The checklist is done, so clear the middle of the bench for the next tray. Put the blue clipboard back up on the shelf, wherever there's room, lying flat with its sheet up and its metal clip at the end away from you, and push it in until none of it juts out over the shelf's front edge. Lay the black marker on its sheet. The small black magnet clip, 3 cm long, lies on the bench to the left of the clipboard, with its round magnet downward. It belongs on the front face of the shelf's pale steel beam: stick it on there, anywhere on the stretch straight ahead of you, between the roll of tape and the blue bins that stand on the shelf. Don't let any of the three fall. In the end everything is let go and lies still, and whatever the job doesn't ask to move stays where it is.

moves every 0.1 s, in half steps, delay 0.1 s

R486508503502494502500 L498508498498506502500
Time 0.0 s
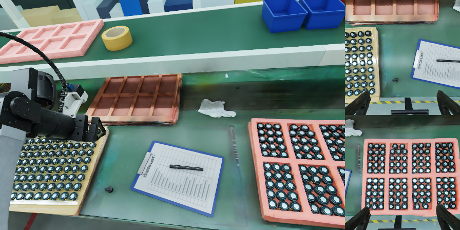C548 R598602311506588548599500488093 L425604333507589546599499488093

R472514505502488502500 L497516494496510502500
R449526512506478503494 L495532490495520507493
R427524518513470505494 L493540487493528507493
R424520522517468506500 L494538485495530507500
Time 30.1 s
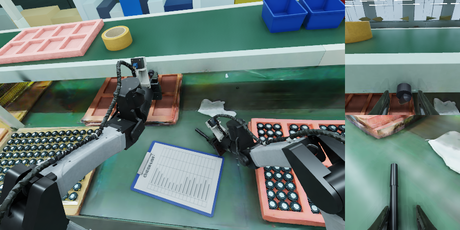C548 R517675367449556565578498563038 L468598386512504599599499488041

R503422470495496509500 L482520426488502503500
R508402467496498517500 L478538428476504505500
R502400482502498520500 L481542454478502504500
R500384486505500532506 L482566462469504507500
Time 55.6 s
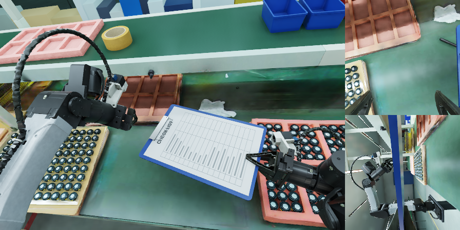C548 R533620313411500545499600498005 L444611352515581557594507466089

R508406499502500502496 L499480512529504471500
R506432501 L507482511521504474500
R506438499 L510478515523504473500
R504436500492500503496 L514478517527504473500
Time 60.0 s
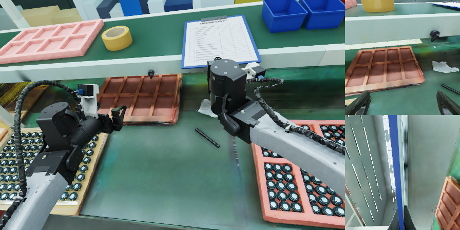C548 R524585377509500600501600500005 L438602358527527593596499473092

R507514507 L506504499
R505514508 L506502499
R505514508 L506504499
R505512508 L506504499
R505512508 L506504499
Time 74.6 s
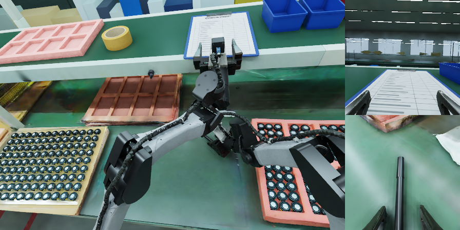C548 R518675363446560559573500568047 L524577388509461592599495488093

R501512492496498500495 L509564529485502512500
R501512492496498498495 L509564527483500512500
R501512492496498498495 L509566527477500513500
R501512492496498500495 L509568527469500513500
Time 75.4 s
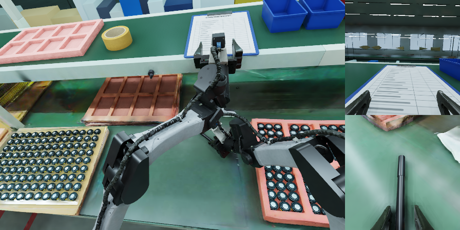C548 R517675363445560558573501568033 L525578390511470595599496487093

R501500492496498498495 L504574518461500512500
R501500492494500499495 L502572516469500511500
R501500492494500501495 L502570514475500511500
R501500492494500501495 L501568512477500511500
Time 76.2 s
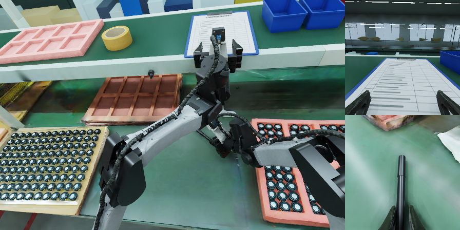C548 R517675363445560558573501568019 L525579390512480597599496487093

R501500494496500500495 L501566512481498510500
R501500494496500500495 L501566512481498508500
R501500494496500500495 L503566512481498508500
R501500494496500498495 L503566512481500508500
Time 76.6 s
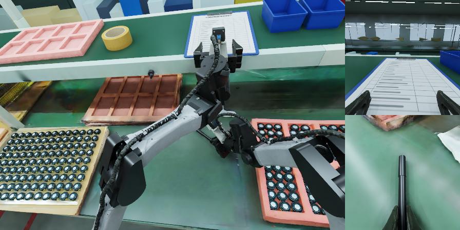C548 R517675363445560558573501568013 L525579391512480597599496487093

R501500492496500498495 L503566512483500508500
R501500494496500498495 L503566512483500510500
R501500494496500498495 L501566512483498510500
R501500494496500498509 L501566512483498510500
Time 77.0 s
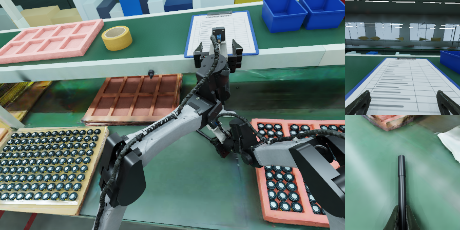C548 R517675363445560558573501568012 L525579391512481597599496487093

R501500494 L501566512483498510500
R501500494 L501566512483498510500
R501500494 L503566512483498510500
R501500494 L503564512483500510500
R501500494 L503564512483500510500
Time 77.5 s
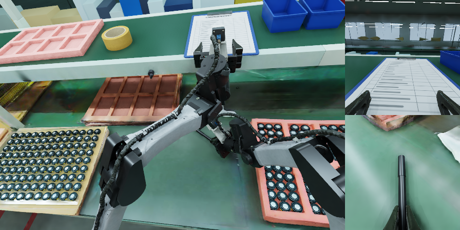C548 R517675363445560558573501568012 L525579391512481597599496487093

R501500494 L503564512483500510500
R502502496 L503566512483500510500
L501564512483498508500
L501566512483498510500
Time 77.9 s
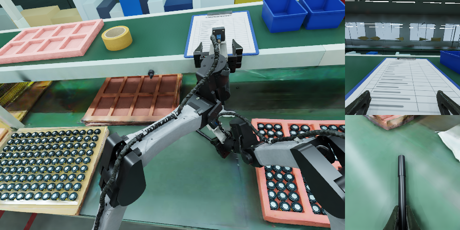C548 R518675362445561557573501568012 L525579391512481597599496487093

L501564512483498510500
L503564512483500510500
L503564512483500512500
L505566513483498514500
L505564513484496516500
L506564515484496518500
L508564515484496520500
L508564515484496522500
L508564515484496522500
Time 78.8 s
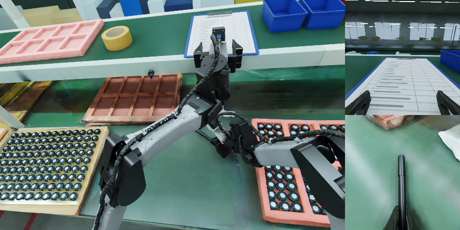C548 R518675362445561557573501568012 L525579391512481597599497487093

L508564515486496522500
L508564515486496522500
L508564515486496520500
L508564515486496520500
L508564515486496520500
L508564515486496520500
L508564515486496522500
L508562515486496520500
L507562513486496520500
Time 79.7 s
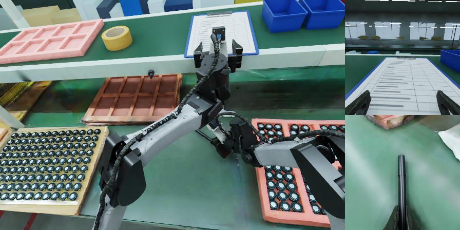C548 R518675362445561557573501568012 L525579391512482598599497487093

L507562513486496520500
L507560513486496520500
L507556513484496520500
L505550513478496520500
L505544513474498521500
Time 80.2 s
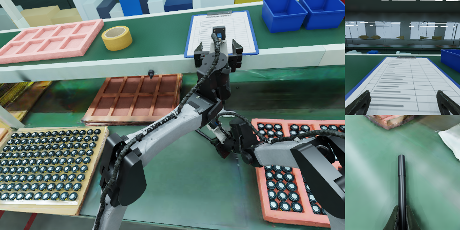C548 R518675362445561557573501568012 L525579391512483598599497488093

L505536513472498519500
L505530512471500515500
L503526514473500513500
L503522514477500511500
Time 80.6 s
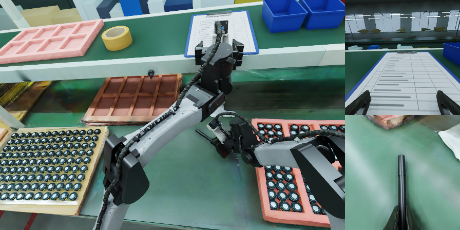C548 R518675362445561557573501568012 L526579392511494599599501489093

L502522518483500508500
L500524520488500505500
L500522518492502505500
L498522522494502505500
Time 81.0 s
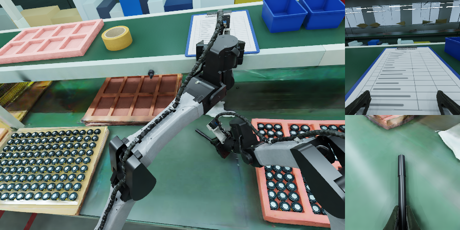C548 R518675362445561557573501568012 L527580394511500599599503489093

L499522526496502504500
L499524526
L499526526496500504500
L499526528497500506500
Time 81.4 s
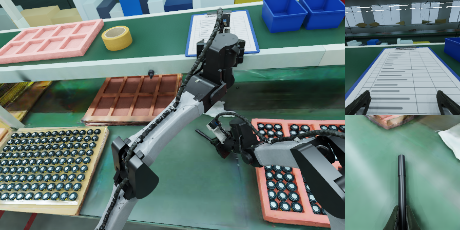C548 R518675362445561557573501568012 L527580395511501599599502489093

L497528526495500507500
L494530523495500507500
L494530521495500507500
L492528519495500507500
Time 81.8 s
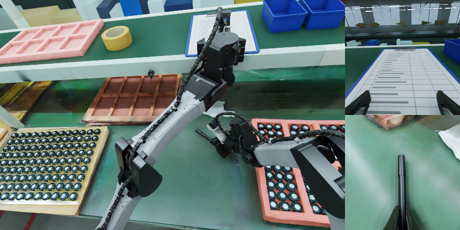C548 R518675362445561557573501568012 L528579396512500599599501488093

L492528519495500507500
L492528519495500507500
L492528519495500509500
L492528519495498509500
L492528519495498509500
L492528519495498509500
L494528519497500506500
L494528519497500506500
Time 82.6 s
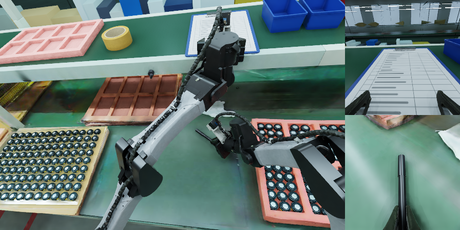C548 R518676362445562557573501568012 L528579396512500599599501488093

R500490500 L491520511497500506500
R500480500 L490514501495498509500
R505452493500502502500 L483502474495498509500
R509426489 L476490448495500511500
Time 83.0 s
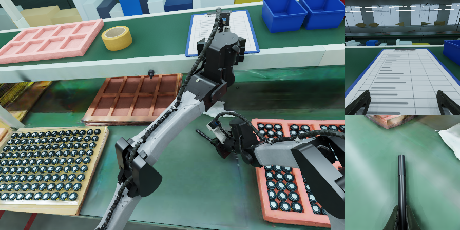C548 R518675362446562556573502568012 L528579396512500599599500488093

R507426493504504504500 L479488450495500511500
R513410495511506505500 L472482443499500508500
R521410488513510507500 L469478437
R530408479513514507500 L462474424
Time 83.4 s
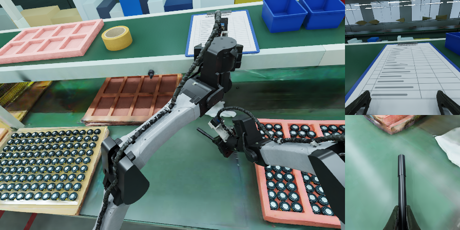C548 R520667358446563556573502568012 L524582390511505599599504489093

R532398480515516506500 L450472427502502498500
R534392482517516508500 L439470436503502494500
R536394482517516508500 L429468441503502492500
R527420491513514507500 L445440454510502483500
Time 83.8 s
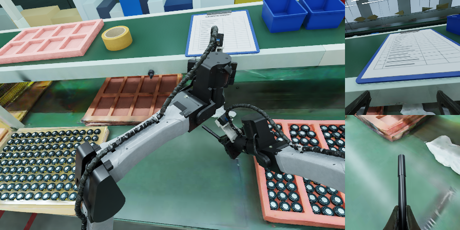C548 R524655351449561561577501564012 L518590380511513599598513487093

R527424489513514505500 L437412455515504474500
R529422485513514505500 L427406454517504470500
R536412476513516507500 L414416449515506470500
R525418487513514507500 L434408463517504468500
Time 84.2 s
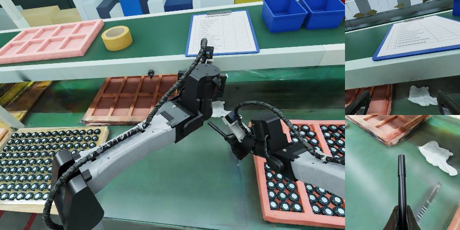C548 R529646347452559565580500560012 L509594374510518598598516487093

R525414493515514506500 L438410462519506468500
R530418495513516507500 L437420458517508468500
R533406490513518507500 L422436452513508470500
R536388496517520508500 L416428451515508470500
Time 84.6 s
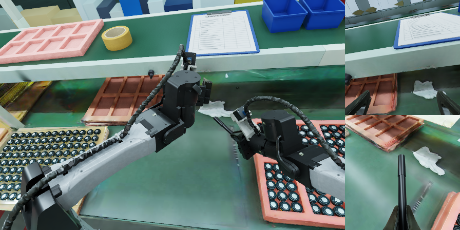C548 R533636343455556570584499555012 L499594369511520597598514486093

R534382502519520508500 L418424450515508470500
R533374510519520510500 L422432448513508472500
R524396516519516508500 L448434461513508472500
R526392513519516508500 L450442461511508475500
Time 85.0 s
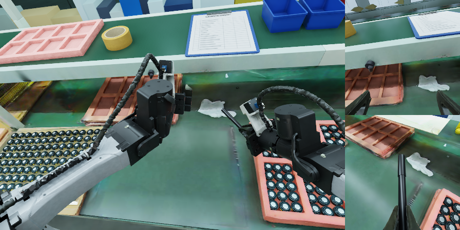C548 R537625341459552575587498549012 L486594363513521597598511485093

R525388511519516508500 L443450460512508477500
R531372511521518510500 L429456453510508479500
R525384511521516510500 L446444462514508476500
R527384509521516510500 L452440463516508476500
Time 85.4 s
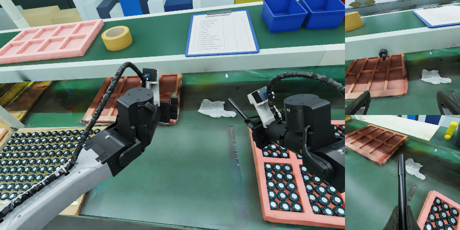C548 R541614341464549579590497543012 L476596358514524596598509484093

R527386509521516510500 L454448461514510478500
R533374508521518510500 L441458456510510481500
R527386507523516510500 L456448465514508480500
R528382503523516510500 L475442471516508480500
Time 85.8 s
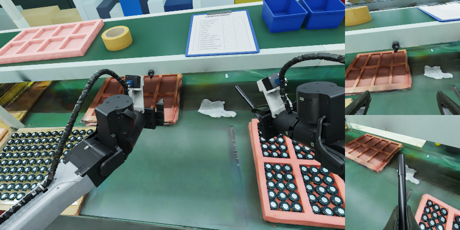C548 R544604341468545583593497537012 L467597354515526595598507483093

R530382501521516510500 L487448475516508480500
R534368502523518510500 L482454478514508482500
R528386503521516510500 L484448480516506482500
R525390511521516508500 L490440483518506482500
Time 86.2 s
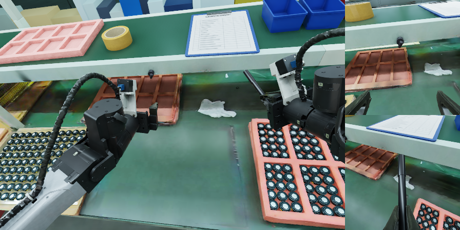C548 R548591341472540587595497531012 L463598352517528594598505481093

R524392522521518508500 L500438486520506482500
R523392526521518508500 L501440488520504482500
R514404551521518510500 L499440488520504482500
R506424570519518508500 L497438488520502482500
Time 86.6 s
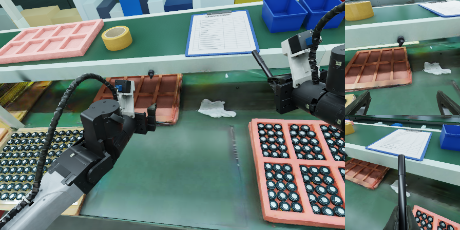C548 R550579343477534591597497525012 L463598351518529594598505480093

R501434582517518508500 L499438488520504482500
R495436587519518508500 L497436488520502482500
R493426587521518510500 L497436488522502482500
R492418589525518511500 L497436490522502482500
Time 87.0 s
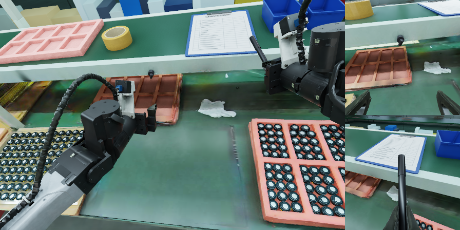C548 R549577355484534593598497518012 L463598351518529594598505480093

R495426563523514510500 L497434490522502482500
R493438563523510510500 L497432490522502482500
R490440572523510510500 L497432490522502482500
R485434588523510510500 L497432490522502482500
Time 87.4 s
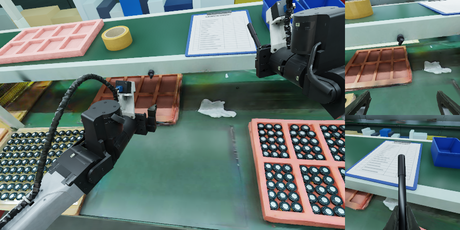C548 R549574366489531594599498512012 L463599351518529594598505480093

R488448598521508508500 L497432490522502482500
R492462589517506508500 L497432490522502482500
R498474575513504507500 L499436492520502482500
R500474554513504507500 L502450496517502486500
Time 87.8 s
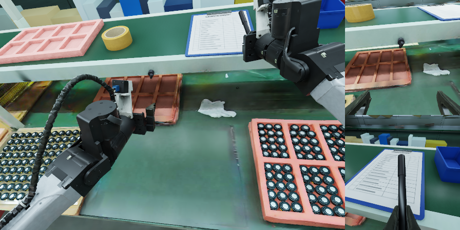C548 R545572381490527596599498510012 L462595350519526595598503480093

R505480542511502505500 L504468502511502491500
R504482534509502505500 L504478504509502493500
R501482532509502505500 L502480504508502495500
R501484530507502505500 L502482504508500495500
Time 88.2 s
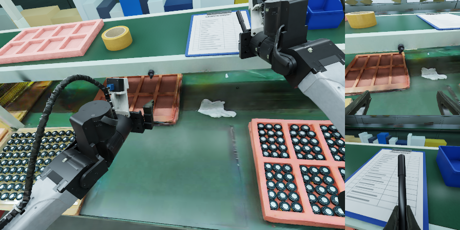C548 R545575387492528596600498509012 L462592349520522595598500479093

R501486526507502505500 L502484502508500495500
R502482522507502505500 L504482502508500495500
R502484520507500505500 L502484502506500495500
R502484520507500505500 L502484502506500495500
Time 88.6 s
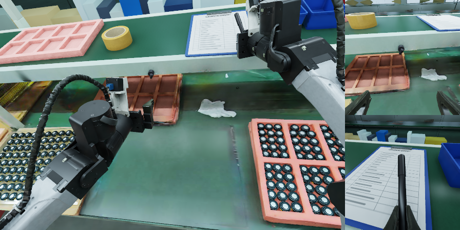C548 R545577390492531595600498509012 L462592350520522596598500479093

R502486518507500507500 L502486502506500497500
R502482516509502507500 L502486502506500497500
R502478514511502507500 L502484502506500497500
R501474512511502507500 L502486502506500497500
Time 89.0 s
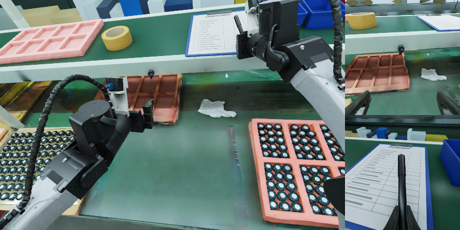C548 R545579391492533594600498509012 L462592350520522596598500479093

R501474512513502505500 L502484502506500497500
R501472512513502505500 L502484502506500497500
R501472512513500505500 L502486502506500497500
R501474512513500505500 L502484502506500497500
R501472512513500505500 L502486502506500497500
R502472514513502505500 L502486502506500497500
R501472512513502505500 L502486502506500497500
R501472512513502505500 L502484502506500497500
R501472512513500505500 L502484502506500497500
R501472512513500505500 L502486502506500497500
R501472512513500505500 L502486502506500497500
R501472512513502505500 L502486502506500497500
R501472512513502505500 L502486502506500497500
R502472514513502505500 L502488502
R501472512513502505500 L502490502
R501472512513500505500 L502492500
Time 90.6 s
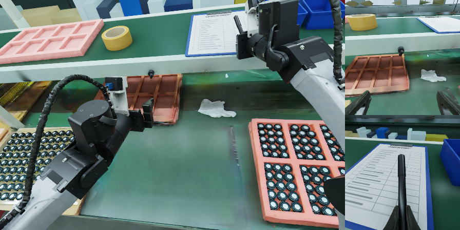C548 R545579391492533594600499509012 L462591350520520596598499479093

R501472512513500505500 L502494500
R501472512513500505500 L502494500
R502472514513502505500 L502494500
R501472512513502505500 L502494500
R501472512513502505500 L502496500
R501472512513502505500 L502496500
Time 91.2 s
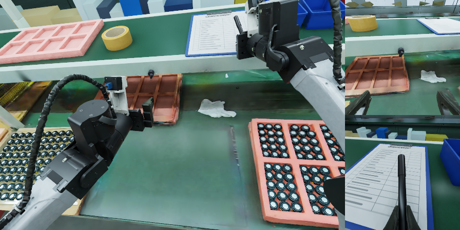C548 R545579391492533594600499509012 L463590350520519596598499479093

R501472512513502505500
R501472512513500505500
R501474510511500505500
R501478506508500503500
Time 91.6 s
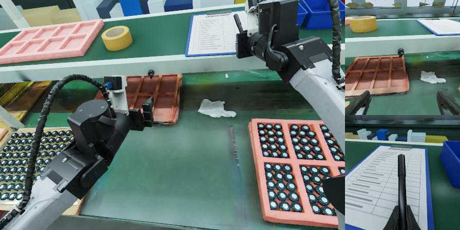C548 R545578392492531595600499509012 L463590350521519596598499479093

R500482504506500503500
R498486502504500504500
R498488502
R498488502
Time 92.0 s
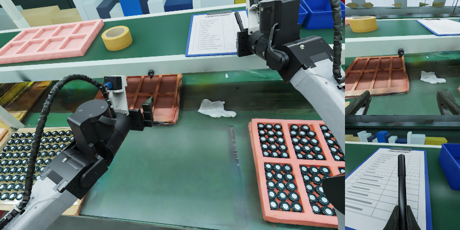C548 R545577392492530595600500509012 L463590350521519596598499479093

R498490502
R498492502
R500494502
R500494502
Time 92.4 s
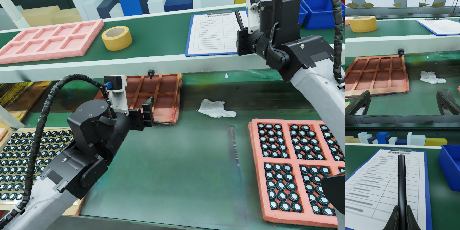C548 R545576392492529595600500509012 L463590350521519596598499479093

R498494502
R498498504
R501504508
R502516514500500500500
R502526522498500500500
R501540526494500501500
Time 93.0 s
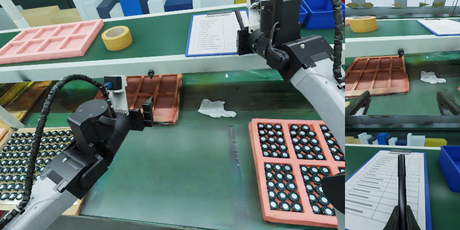C548 R546576393492528596600500508012 L463590350521519596598499479093

R499548528492500501500
R498532518
R499520510496498500500
R499526510494498501500
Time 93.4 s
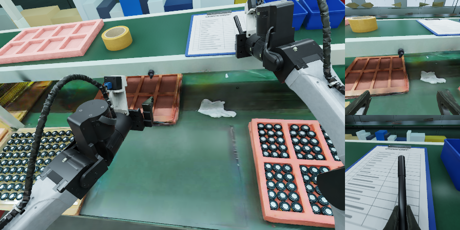C548 R546581396492531595600500508012 L463590350521519596598499479093

R497528510492498501500
R497532512492500499500
R497536512490500499500
R499540510490500499500
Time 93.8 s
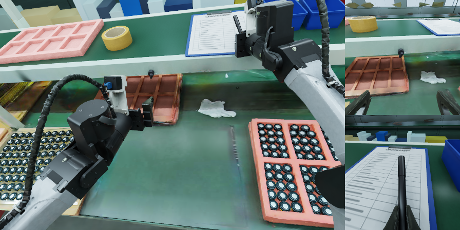C548 R546581397492530595600501508012 L463590350521519596598499479093

R499542510490500499500
R499546512488500499500
R500548514490500499500
R500548514488500497500
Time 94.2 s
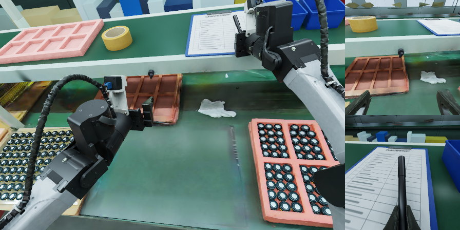C548 R546581397492529595600501508012 L463590350521519596598499479093

R499548510488500497500
R499548510488500497500
R499548508488500497500
R499548506488500497500
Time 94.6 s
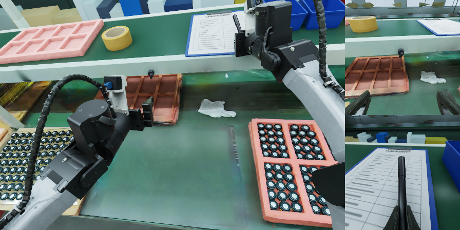C548 R546581398492529595600501508012 L463590350521519596598499479093

R499548506488500497500
R499548508486500498500
R499548506486500498500
R501548506486500498500
R500548504486500498500
